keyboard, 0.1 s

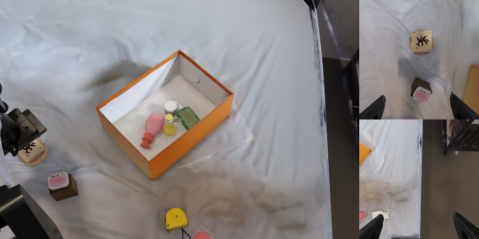R 370 492 229, 8 88 48, 99 -1 -15, 92. L -348 646 324, -14 97 20, 70 -5 72, 84. Camera 815, 0 85 52, 100 0 0

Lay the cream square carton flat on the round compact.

esc
